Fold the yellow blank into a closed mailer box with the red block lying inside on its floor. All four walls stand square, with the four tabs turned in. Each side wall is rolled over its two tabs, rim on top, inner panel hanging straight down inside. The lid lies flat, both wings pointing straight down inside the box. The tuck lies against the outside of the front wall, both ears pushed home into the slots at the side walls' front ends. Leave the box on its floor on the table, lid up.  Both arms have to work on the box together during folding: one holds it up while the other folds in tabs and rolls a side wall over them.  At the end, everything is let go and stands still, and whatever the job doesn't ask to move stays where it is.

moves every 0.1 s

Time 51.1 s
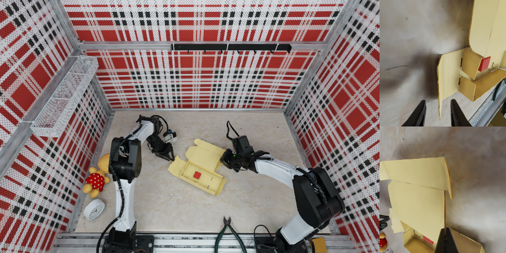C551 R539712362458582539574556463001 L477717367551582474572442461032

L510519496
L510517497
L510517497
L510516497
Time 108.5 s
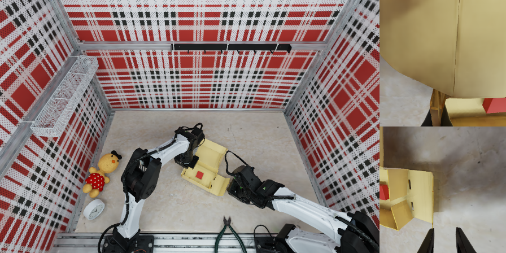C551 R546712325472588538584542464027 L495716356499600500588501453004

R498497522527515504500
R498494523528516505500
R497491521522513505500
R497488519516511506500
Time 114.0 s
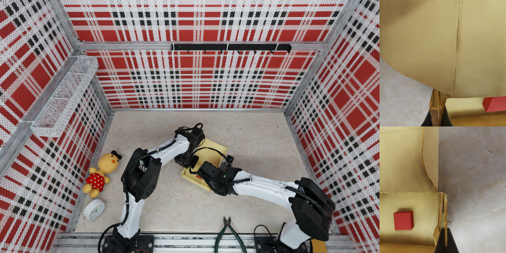C551 R531709339505586551588520458003 L496716356499600500589501454004

R496496500501500504513
R497496500501500503510 L498500500
R499497499 L495499502501498502497
R500498498 L495499503501498502497
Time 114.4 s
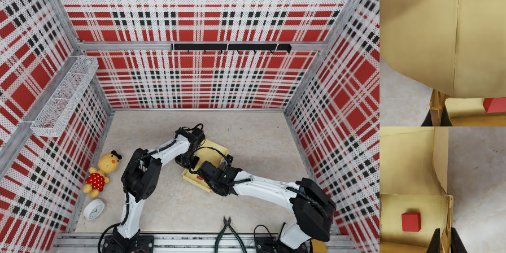C551 R530708339503585552588523458014 L496716355500600498588499452004

R501500498 L495499503501498502497
R504489497 L496499504502498502497
R507478495 L497499503
R509469493 L499499503
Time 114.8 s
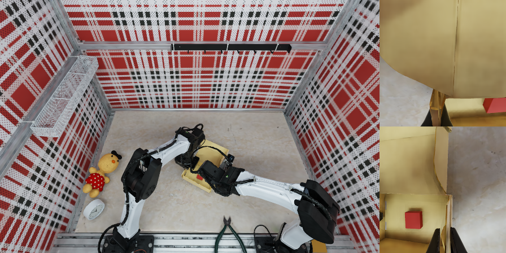C551 R530704338501585553588524459014 L496716355500600498588500452004

R509463493 L499499503
R518475488497500496536 L499499502
R528489482495501493536 L500499502
R535500478494501490518
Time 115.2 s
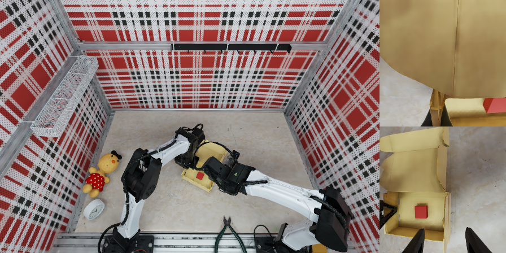C551 R533694336500585553587526459049 L496716355499600499588501453004

R536505477494501489500
R531508481494501490500
R522508487496501492500
R515508493497501494500
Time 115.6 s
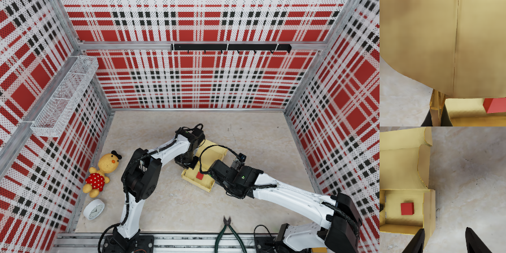C551 R539693332504586551588521458049 L496716355498600499589501453004

R510514496497501494500
R509518497498501495500
R508521498498501495500
R506521499498501496500
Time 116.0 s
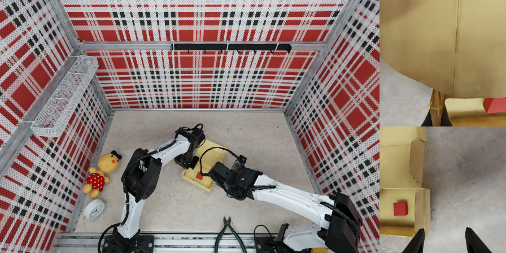C551 R541696331505587550589519458049 L496716355499600499589501454004

R504518501499501497500
R503518502499501497500
R504519501499501496500
R504520501498501496500
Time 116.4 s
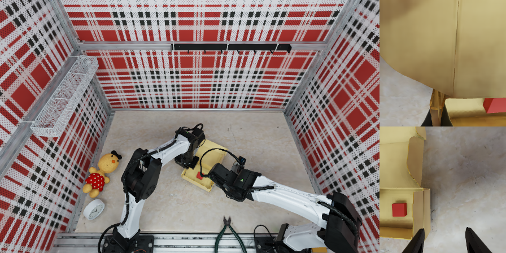C551 R540699331504586550589520458049 L496716355499600499589501454004

R504519501498501495500
R505515500498501495500
R505512500498500496500
R506511499498501496500
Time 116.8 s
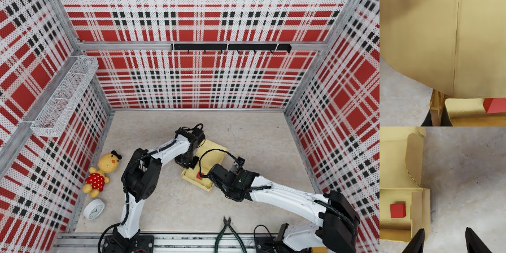C551 R540700331504586550589520458049 L496716355499600499589501454004

R507511499498501496500
R506511498498500495500
R506509499498500496500
R504506499499500497500
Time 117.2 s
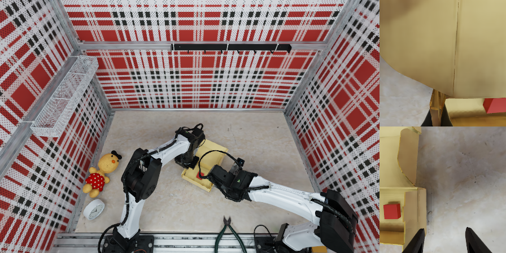C551 R541703331506587549589517458049 L496716355499600499589501454004

R503503500
R502501501
hold
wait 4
R494500505500500499500
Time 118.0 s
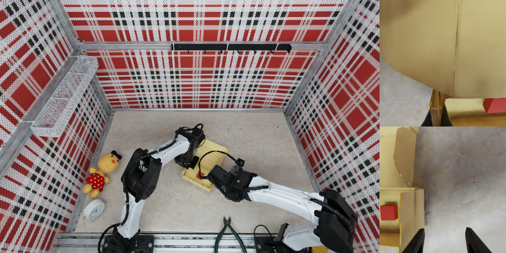C551 R541703331507587549589516458049 L496716355499600500589501454004

R487501509500500498500
R480500512500501498500
R475496515
R475496513501501499500
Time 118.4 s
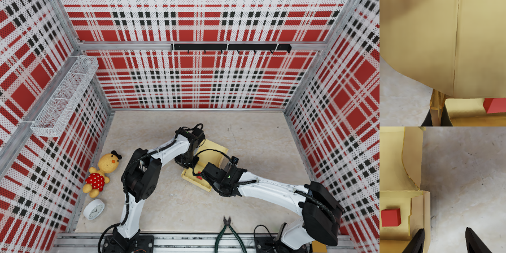C551 R536706335511587548589512457049 L496716355499600500589501454004

R478500511500501499500
R481507509
R483512506
R485516506502501504500
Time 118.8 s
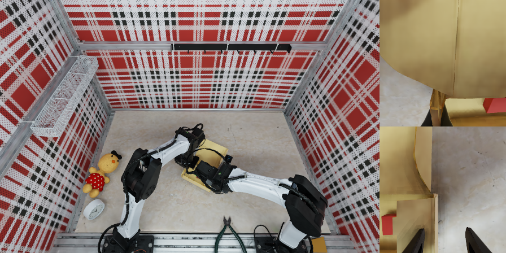C551 R533710338515588546590508457049 L496716355499600500589501454004

R484517506504500507500
R486513505504500507500
R490514503503500506500
R491514502502500505500
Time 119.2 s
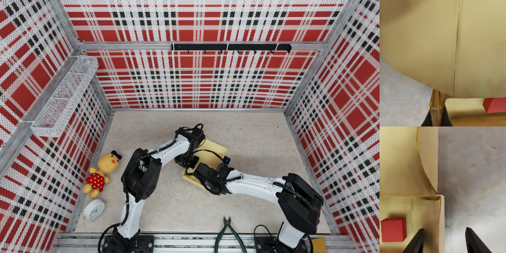C551 R531714339511587549589513457049 L496716355499600500589501454004

R492515501501500504500
R493511501501500503500
R495509500
R497508499
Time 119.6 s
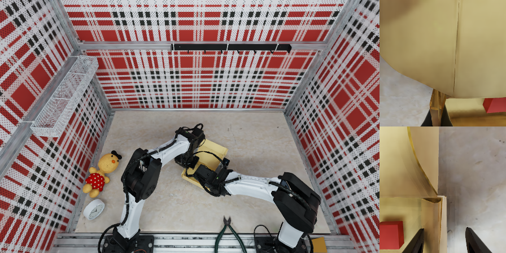C551 R530718340509586550589515457049 L496716355499600500589501454004

R498508498
R498509498
R498509498
R498509497
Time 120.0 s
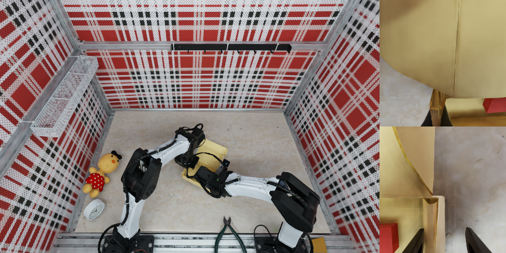C551 R530720339509586550589516457049 L496716355499600500589501454004

R498506498
R498504498
R497502498
R497502498
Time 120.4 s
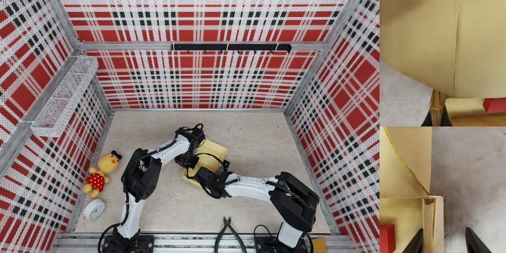C551 R530721339509586550589516457049 L496716355499600500589501454004

R497502498
R497502498
R498501498
R499501498
R499500499
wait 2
R498497498497501498500
R496494497495501494500
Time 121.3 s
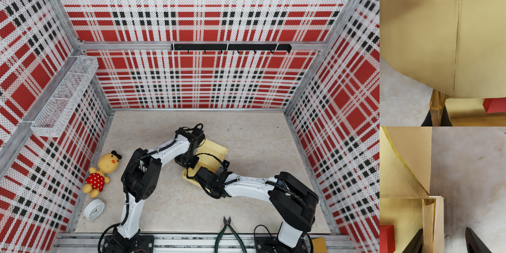C551 R530721339509586550589515457049 L496716355499600500589501454004

R494491497493502491500
R494489496492502490500
R500491495493502492460
R505495494495501494460
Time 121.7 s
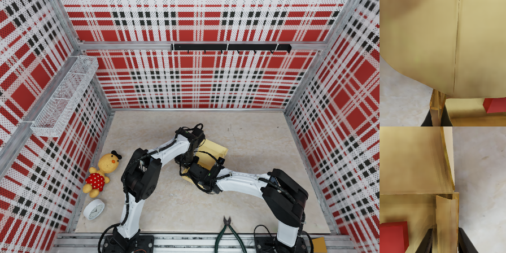C551 R527719340516588545589507455020 L495716356498600500589502453004

R507498494496501496470
R502497497498501498490
R499497499
R498497500
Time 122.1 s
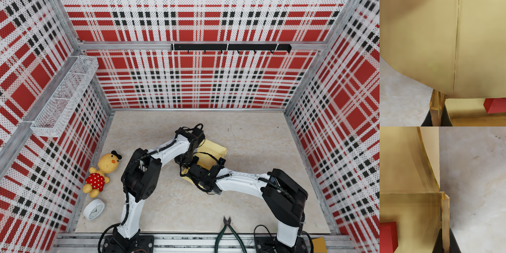C551 R529719339519588543589503455005 L495716356498600500588502453004

R498497500
R498498500
R497498500
R497499501
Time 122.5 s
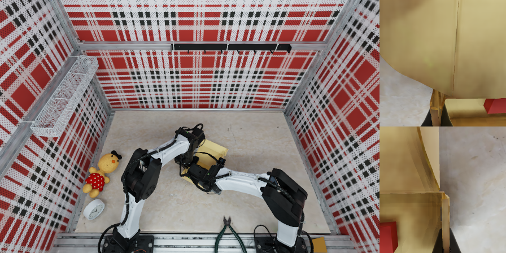C551 R529719338520589542589502454005 L495716355498600500588502453004

R497499501
R498499501
R498500501
R498500501
R498500501
R498500501
R498503501498500499496 L500506501499500502497
R499505501496500497496 L501511501499500504497
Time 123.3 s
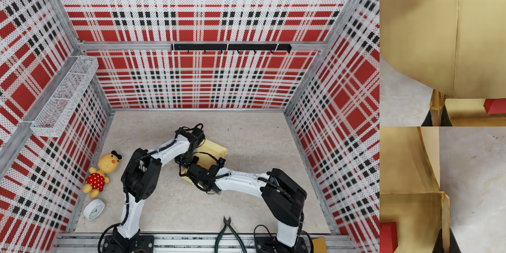C551 R529719338520589541589501454005 L495716356497600500588502453004

R499505501496500497496 L500512501499499504497
R500507499494500497496 L501518501499499505497
R500507498494499496496 L503521500498499505497
R500508498493499496496 L504523500498499505497
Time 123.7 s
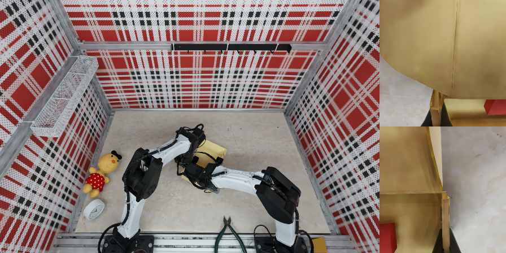C551 R528720339523589539589497454005 L494717356494600501588506453004

R501507498494499497496 L504522499498499504497
R502508498495499498496 L504521499498499503497
R502508499497499498496 L504520499
R502509499497499499496 L504521500
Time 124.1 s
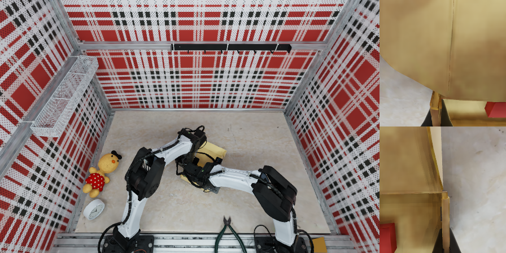C551 R528721339525590536588495453005 L494719356492600500588507453004

R502508499497498499496 L504520500
R501507499 L503518499
R501506499498498499496 L503517499
R502506498498498499496 L503517499
R502506498497498499496 L503517499
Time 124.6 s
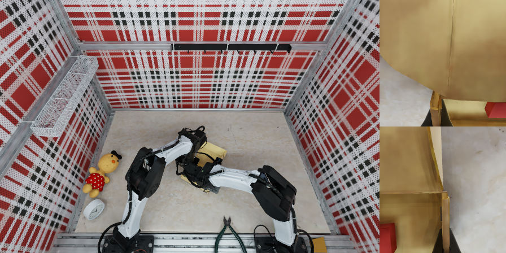C551 R528722339525590536588494453005 L495720356491600500588508453004

R502506498497498499496 L503517499
R502505498498498499496 L502515499
R501503499 L501510499
L500505499
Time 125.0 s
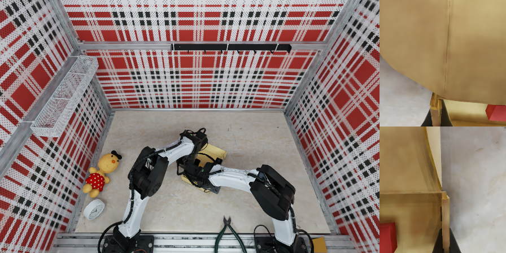C551 R529724338526591534588492454005 L495723356490600499588508453004

L499504499
L499503499
L499502499
hold
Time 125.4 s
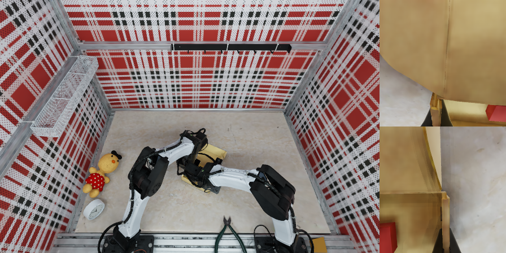C551 R529724338525591534589492454005 L495724356490600499588508453004

R500498500
R500498500
R500498500
R500498500
R500498500
R500498500
R500498500
R500498500
R500498500
R499498500
R500498500
R500498500
R499498500
R499498500
R499498501 L500500500500500500523
R499498501 L500500500500500500523
R499498501 L499500500500500500517
R502498500 L496499496
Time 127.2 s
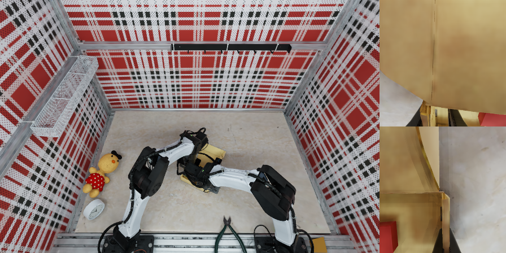C551 R527724339523591535589495454005 L497724357493600501589507455026

R503499500 L495499495497502502500
R503500500 L495499494497502502500
R503500500 L495499495498502502500
R503499500 L497499496498502502500
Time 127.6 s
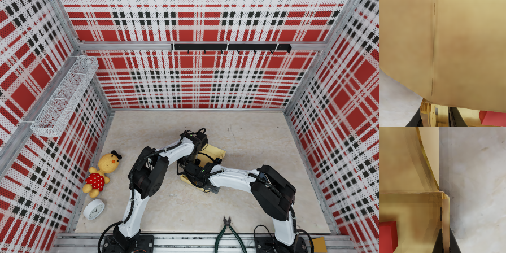C551 R527724339523591535589494455005 L496724356492600500589507455026

R503500500 L499484497
R503500500 L501469498
R502500500 L504455501
L506447503
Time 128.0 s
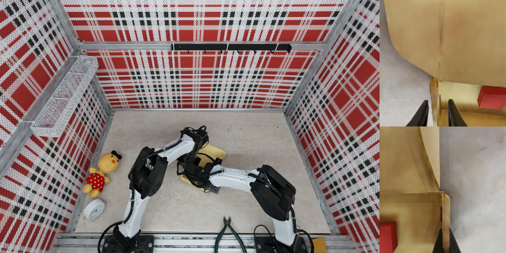C551 R528724338524591534589494455005 L496717356490599498588508454026

L496454512
L486463521
L482475522
L487489526498499494508
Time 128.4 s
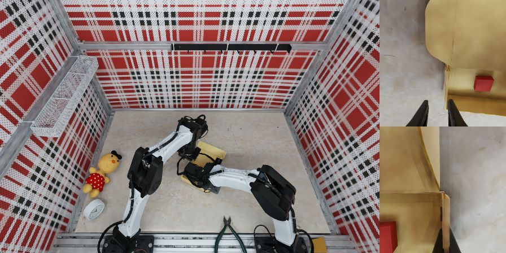C551 R528724338524591534589493455005 L495706363493600500589506454028

L497500526497499487508
L507502529497499480505
L514500532499498476500
L518498537501498473500
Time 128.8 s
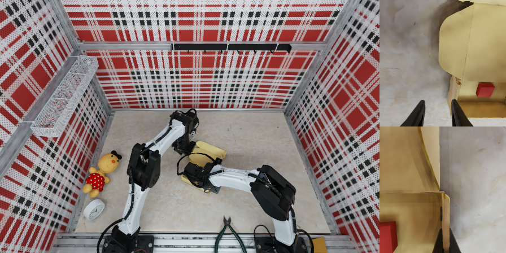C551 R528723338525591534589493455005 L494708370507600494590491458034

L521497538502498472500
L522497539502499472500
L522496539502499471500
L522495539502499471500
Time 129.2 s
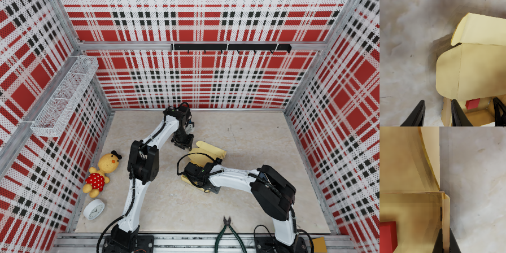C551 R528723339525591534589493455005 L497710380531595493587469462034

L522494538502498471500
L521493537502498472500
L519492533502499474500
L517491528503499477500
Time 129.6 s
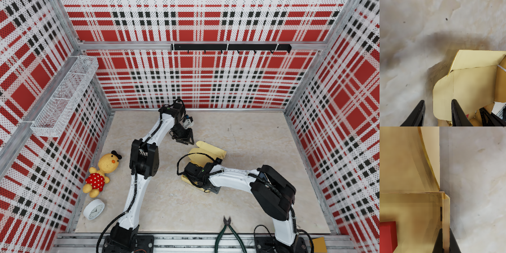C551 R528723339525591534589493454005 L501712389552585492579449466034

L513490519503500483500
L512489517503500486500
L511488518504500487500
L509490518503500487500
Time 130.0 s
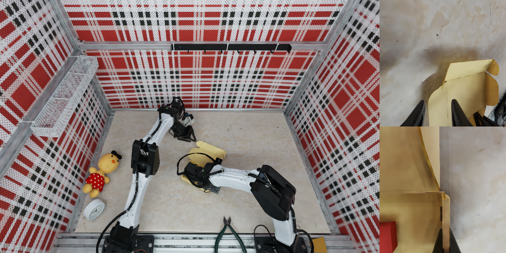C551 R528723339525591534589493454005 L504711393561579493573441466034

L506493515502499488500
L505493515502499489500
L505493514502499489500
L506491515503499489500
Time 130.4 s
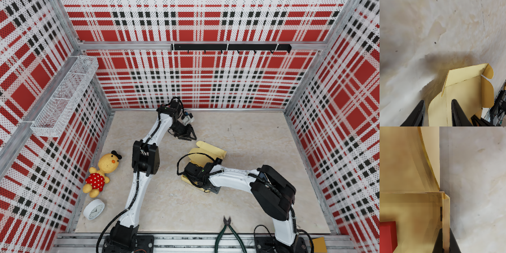C551 R528723339525591534589493454005 L505711396566574493569435467034

L505492511502499491500
L503491510502499493500
L503491509503499495500
L502491508503499495500
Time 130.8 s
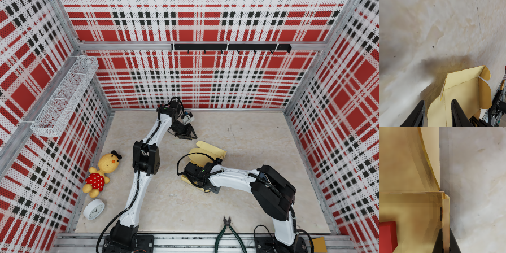C551 R528723339525591534589493454005 L506711397569572493567433467034

L501492506502499496500
L501492506502499496500
L501493506502499496500
L501494506502499497500
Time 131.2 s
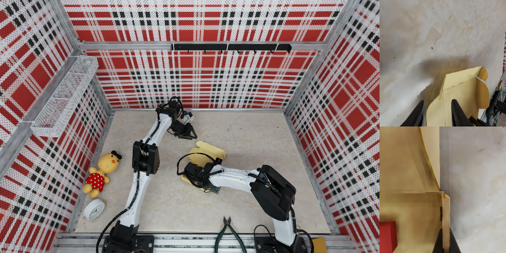C551 R528723339525591534589493454005 L506711398570571494565432467034

L501495504
L501496502
L501497501
L501497500
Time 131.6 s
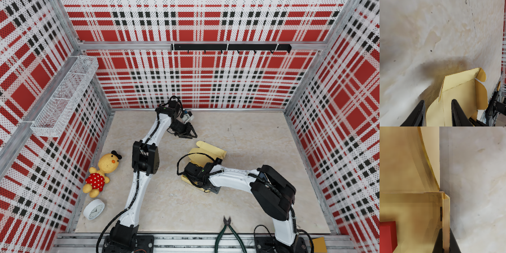C551 R528723339525591534589493454005 L506710398572570495565431467034

L500498500
L500498500
L500498500
L500498500
L500498500
L500498500
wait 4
L500502495505501498500
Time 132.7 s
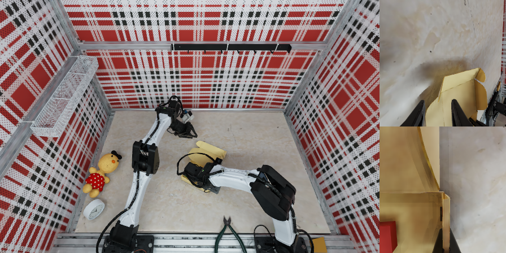C551 R528723339525591535589493454005 L506710398572570495565431467034

L500505492510501495500
L501504490516501492500
L505491502526501488500
L507486509530501486500
